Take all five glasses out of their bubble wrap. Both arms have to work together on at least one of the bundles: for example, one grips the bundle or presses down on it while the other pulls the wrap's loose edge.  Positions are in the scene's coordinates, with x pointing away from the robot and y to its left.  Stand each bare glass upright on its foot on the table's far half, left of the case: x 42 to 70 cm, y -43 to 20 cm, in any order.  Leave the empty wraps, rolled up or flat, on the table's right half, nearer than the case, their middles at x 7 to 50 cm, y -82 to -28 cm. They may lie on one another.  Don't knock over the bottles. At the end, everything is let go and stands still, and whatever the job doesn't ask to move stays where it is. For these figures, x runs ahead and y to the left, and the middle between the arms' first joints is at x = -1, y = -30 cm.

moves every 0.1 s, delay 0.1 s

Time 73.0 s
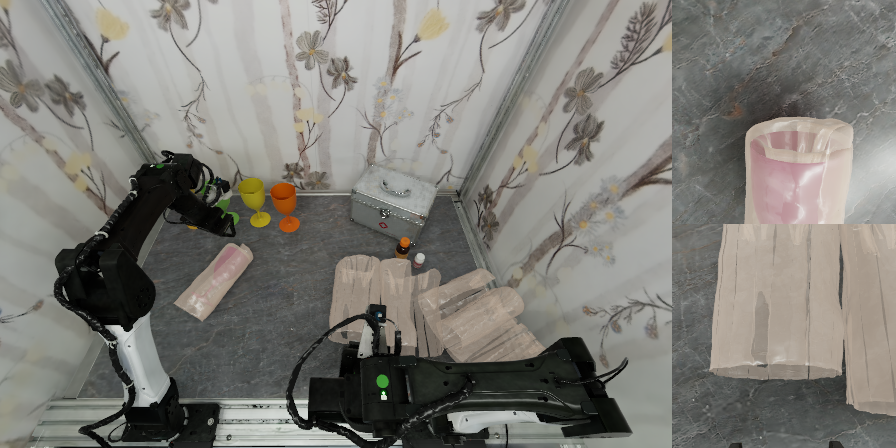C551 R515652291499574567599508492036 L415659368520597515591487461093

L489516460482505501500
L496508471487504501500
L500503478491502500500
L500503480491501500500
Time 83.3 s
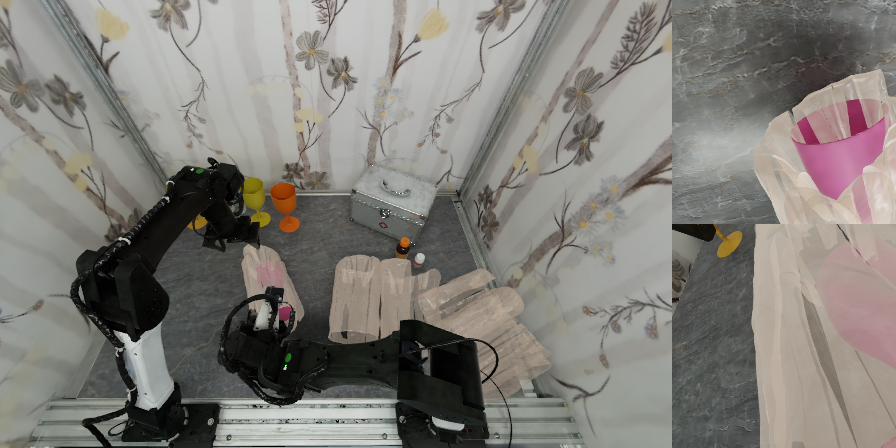C551 R449660311456546577584551517006 L432657355511599501599489503094

R524425512511512485496 L459477503507507511500
R525416515512513489496 L471480501506504510500
R525408517513513493495 L477482499505501509500
R524406519514513495496 L485482494503501506500
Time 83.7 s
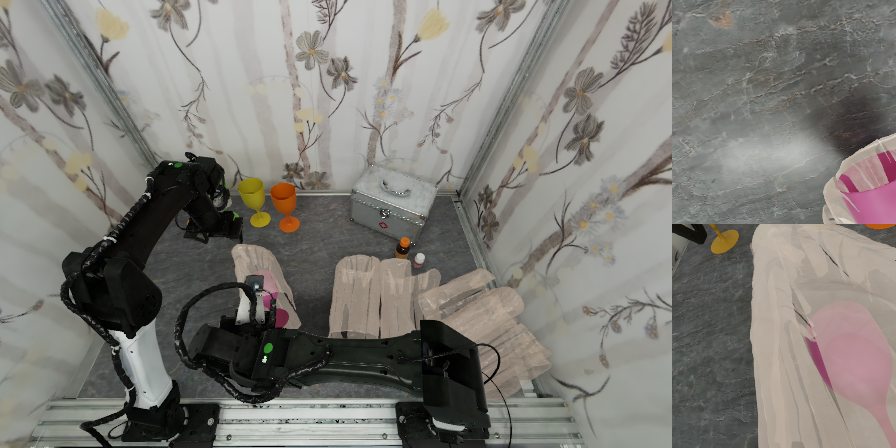C551 R449644309463552577591536520006 L422655359505600506600495497094

R524419520513513496496 L492483489501502504500
R522431522513514498495 L494484486499502503500
R519456522512514498496 L495484487499502502500
R516479521511513497496 L497484490
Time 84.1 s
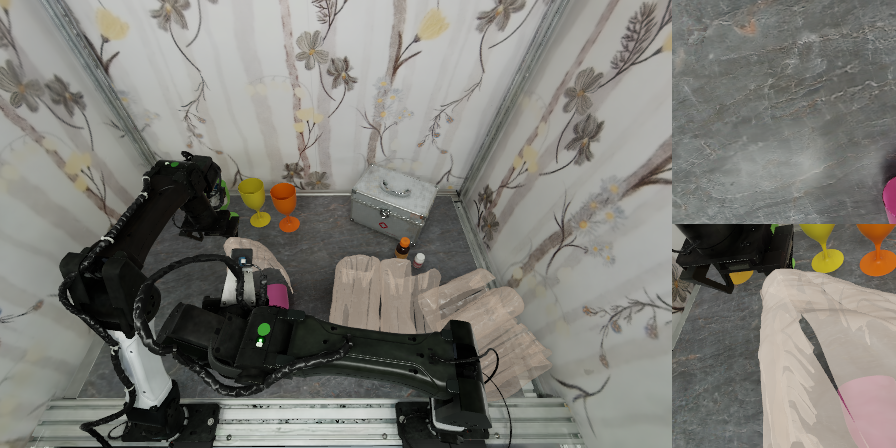C551 R451619309465548580592535519005 L419655358501600505600499497094

R510506514506509493496 L501484499504500499500
R505517508502505491496 L503485507508499498500
R502518506501503492496 L503491509507498498500
R500518505500502493496 L503497509505498498500
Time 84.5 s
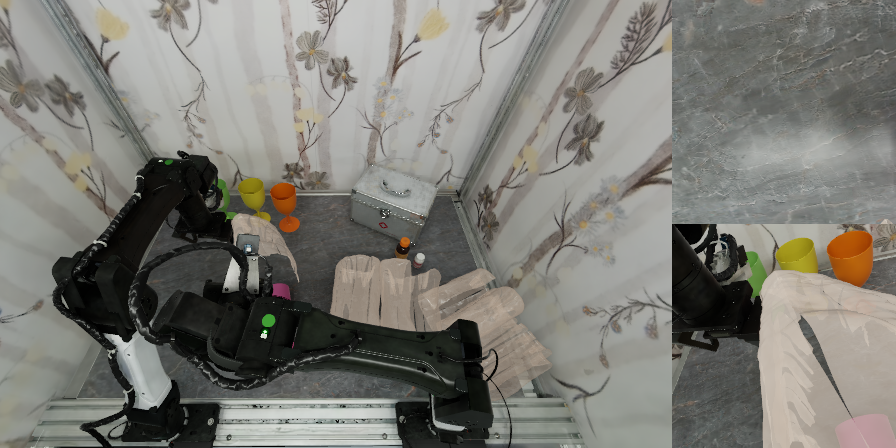C551 R454613313471541586593534515005 L418651354499600503600501495094

R499516504500502495496 L503502509503499499500
R499512503499501496496 L502503508
R500508501 L502503506
R501504500 L502503503
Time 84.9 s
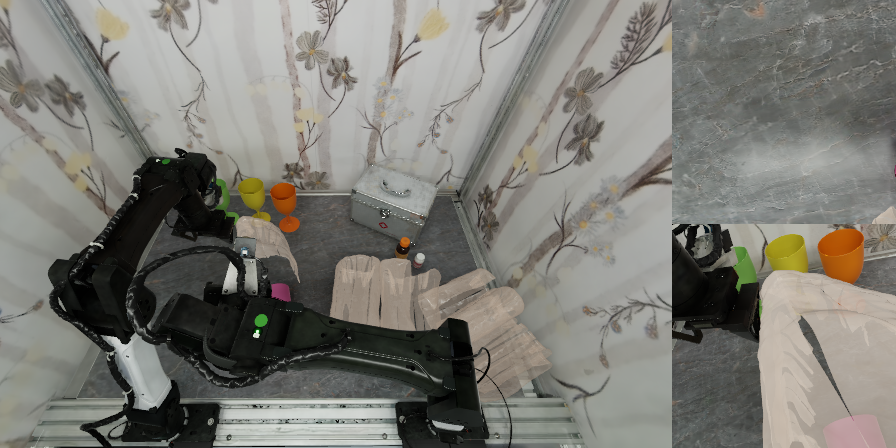C551 R454616314474542587595530513005 L418650355500600506600500495094

L501503501
L501504500
L501504500
L501504499
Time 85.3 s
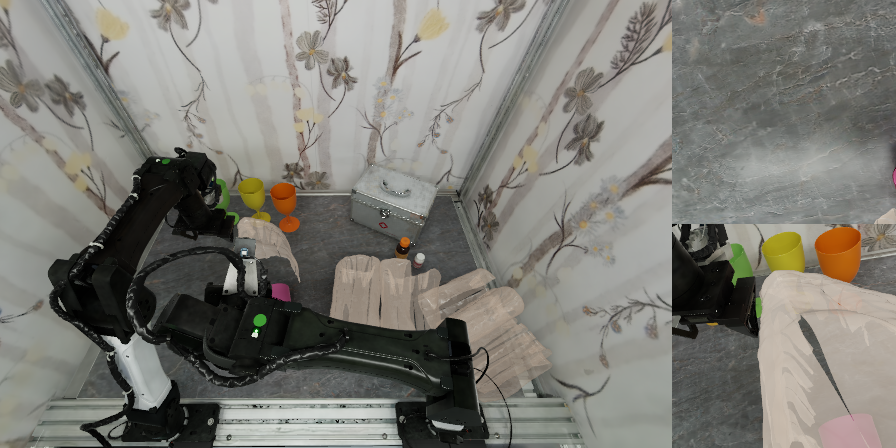C551 R454617314475543587595528513005 L418650356500600508600500496094

L501504499
L500504499
L500504499
L500503499
L500503499
L500503499
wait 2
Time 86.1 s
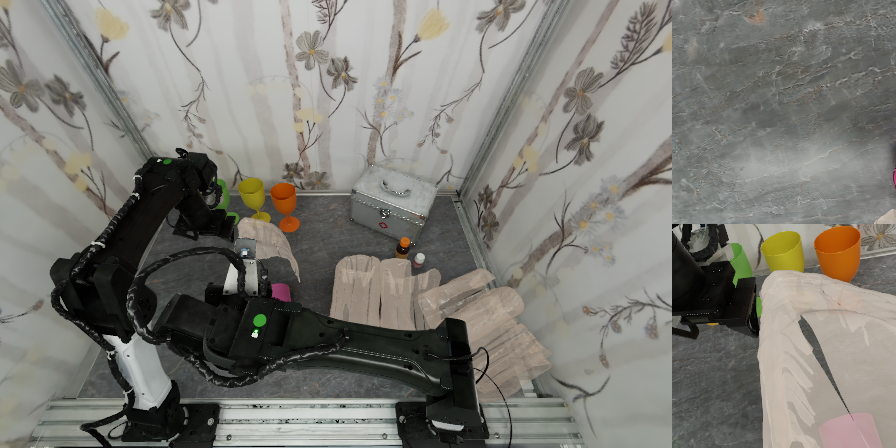C551 R454618314475543587595528513005 L418651356500600507600500496094

hold
R500488502503500500496
R501476504507500499496
R507455507513501497496
R512435510519502496496
R534437511518504493496
R555446510516505490496
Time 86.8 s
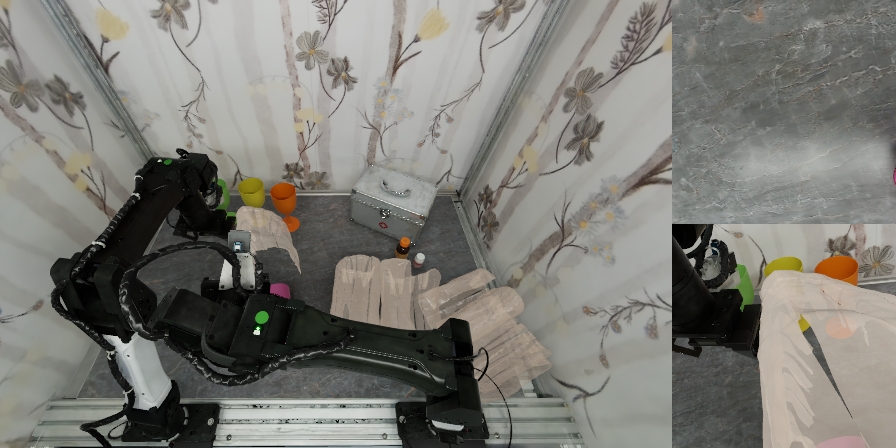C551 R456610315477536590596522516005 L418651356500600507600500496094

R576459508512506487496
R586470508509506485496
R586481505507506483496
R584491503505506481496
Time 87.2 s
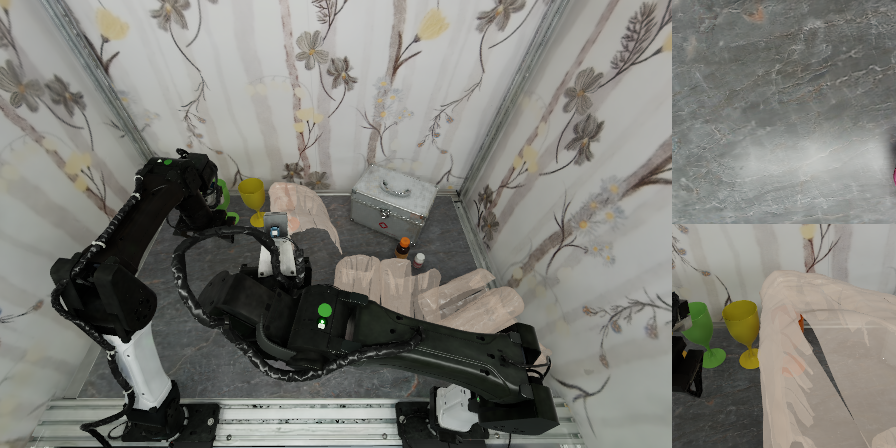C551 R478599318484529594599509513005 L418651356500600507600500496094

R581499500504505480496
R579504498503504480496
R567516497502504483496
R554526496501504485496
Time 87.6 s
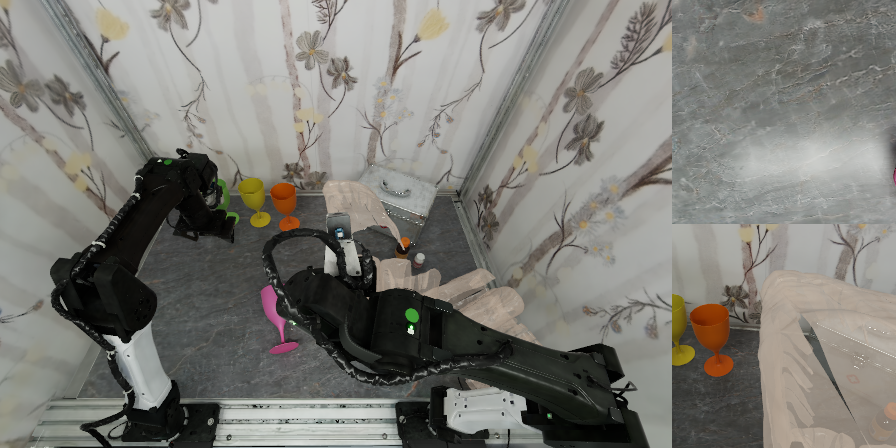C551 R504600318494528596599492509005 L418651356500600507600500496094

R531546495499505488496 L507500495499498499500
R514561495498506491496 L515500490499496498500
R503571495497507494496 L531500479498491496500
R499574494497507498496 L544498472499487495500
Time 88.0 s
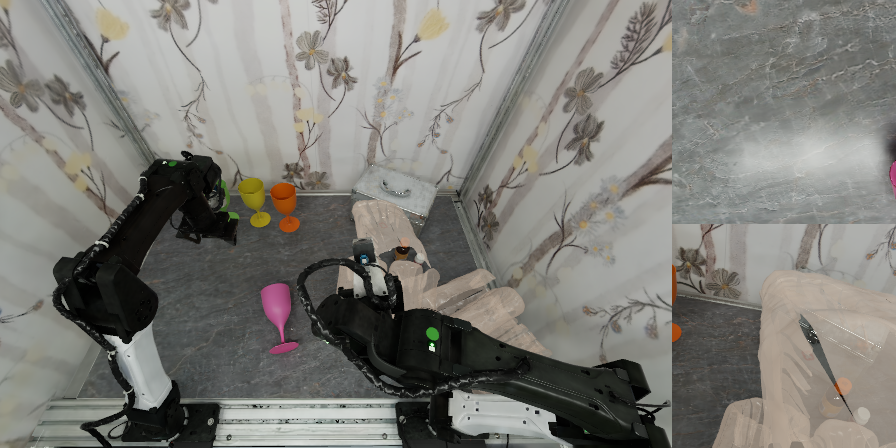C551 R515616316502531595598479505005 L421653354500600504600500497094

R494570493497507504496 L553495467500484494500
R492567494498508508496 L555493466501481494500
R486560495498508516496 L552501468499480495500
R481557496497508521496 L548511470497480496500
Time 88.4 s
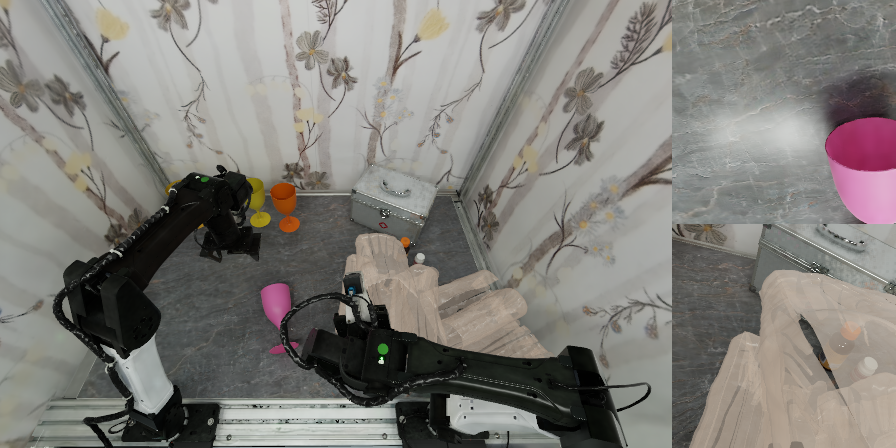C551 R515642314510537592597474500005 L438656343502600498600498507094

R476555496495508526496 L543521473494482498500
R473556495494507529496 L539527476493484499500
R474550495494506527496 L530524484494487500500
R476543495494505524496 L523524489494489501500
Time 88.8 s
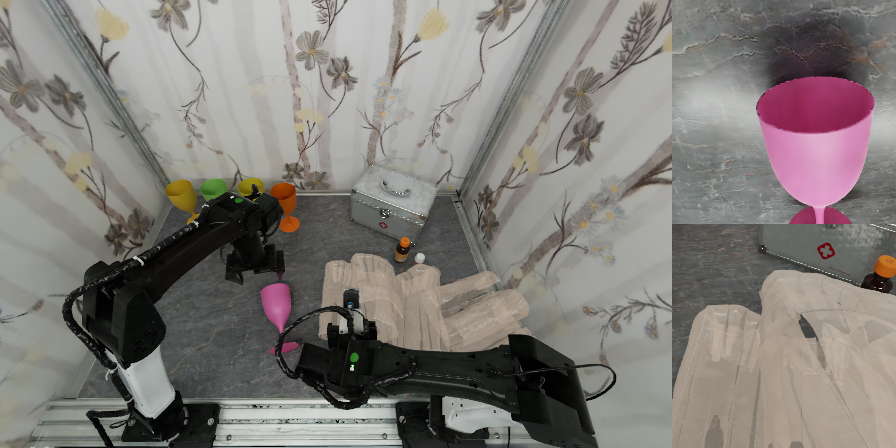C551 R511660313511542590599491492005 L453664332503599490598499519094

R480526496496503519496 L512515496496492501500
R486518495495501513496 L506506499499494500500
R489517494493499509496 L501500501500496499500
R490516493492498505496
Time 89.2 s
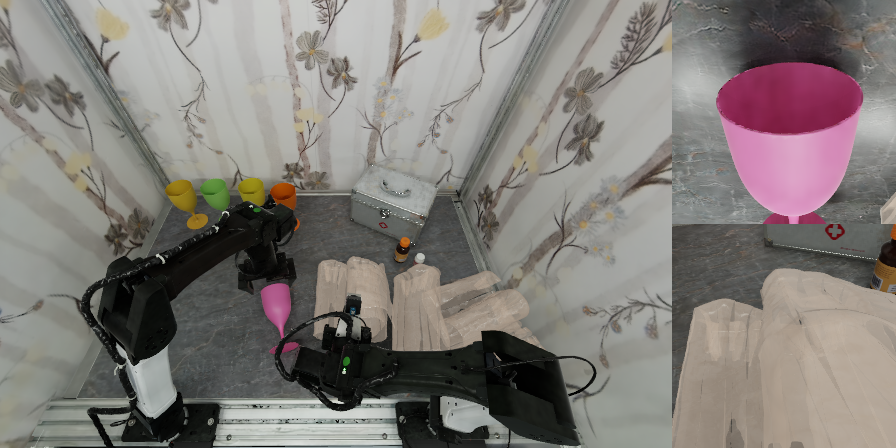C551 R508664314510540591599505487005 L457669330503599486597501524094

R491516491492497504532
R491517490492497503532
R494512492494497501522 L499498500
R498504496 L499499500
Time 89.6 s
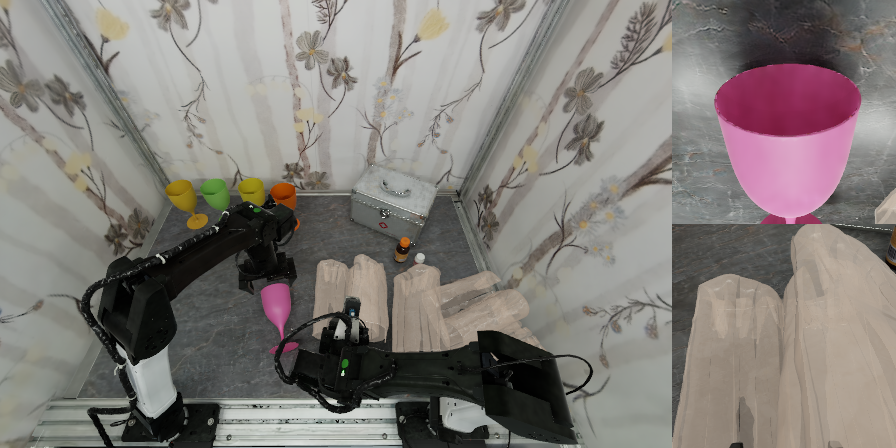C551 R506667312506546588599509488035 L458669330503599486597501526094

L498499500
L498499500
L499498500
R500498500 L499498501
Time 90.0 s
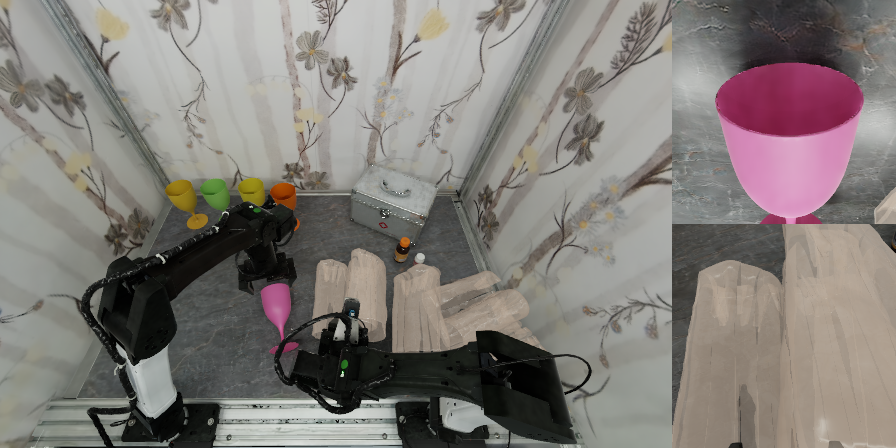C551 R505669311505549587599510489036 L457669330503599486596501526094

R501498500 L500498500
R501498501 L500498500
R501498501 L500498500
R501498501 L500498500
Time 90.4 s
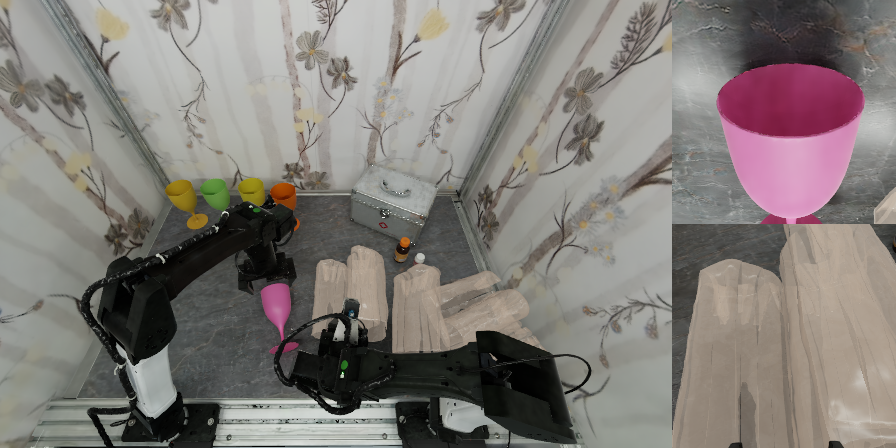C551 R505669311505549587599510489036 L457669330503599486596501527094

R501498501
R501498501
R501498501
hold
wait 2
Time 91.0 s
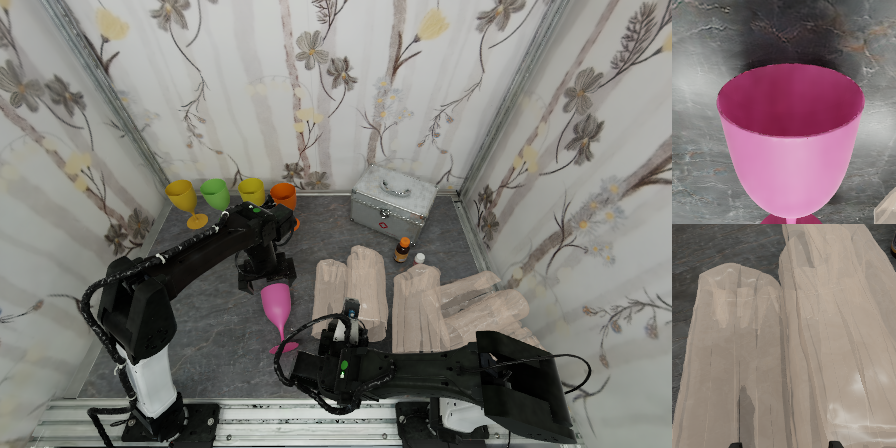C551 R505669311505548588599510489036 L457669330503599486596501527094

hold
hold
R499496491496499500500 L501507499
R497492482492498500500 L502516497
R493482470486497500500 L503532495500499500500
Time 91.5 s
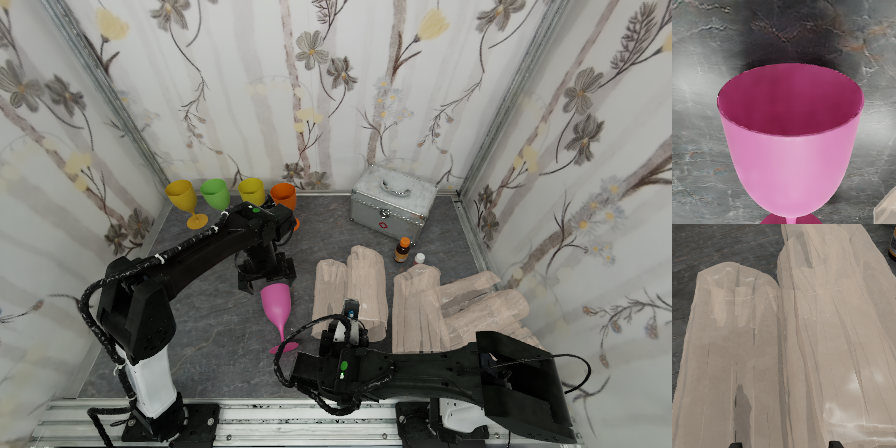C551 R506668310505548587599507490036 L457670330503599486596501527094

R490475463480496501500 L505544495
R484461470478495502500 L507547498
R481452479477495501500 L509546501503499498500
R478446487478494501500 L511540504504500498500
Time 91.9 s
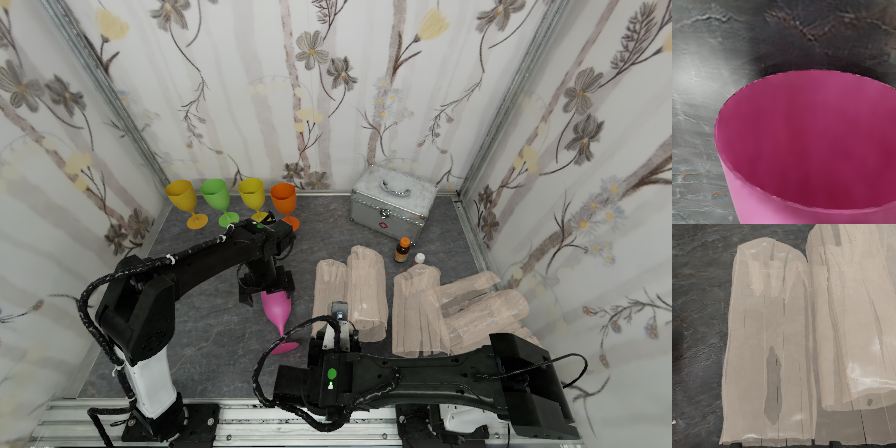C551 R498658302499560580600508496036 L456681327503599484596501528094

R476446489479492499500 L503539499
R483463491482493495500 L499529498500500503500
R489478492484493493500 L500521502500500503500
R498494492488495493500 L501515503
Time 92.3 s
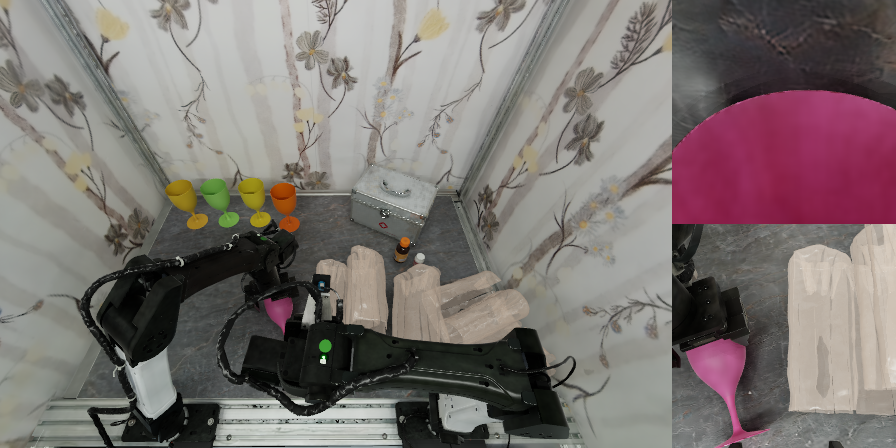C551 R488638300491571570599513501036 L458688326506599486596498528094

R503501494491497495500 L500514501500500503500
R503504495494499497500 L499514501499500504500
R501503497495499499500 L499514501499500504500
R499502498496500501500 L498512500499501503500
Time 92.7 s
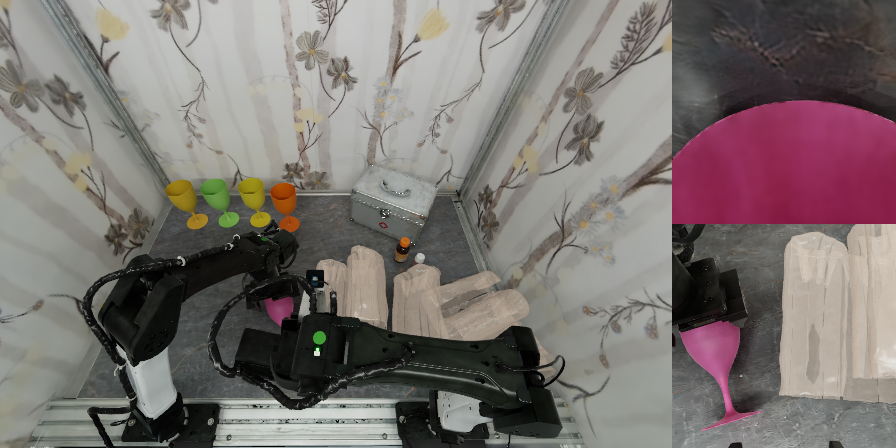C551 R489637299493575566600506503036 L458689327506599487596498529094

R498501498496500502500 L499506500
R498500498497500502500 L500501500500501501470
R498499499 L500500499500501501470
L500499498500500500484
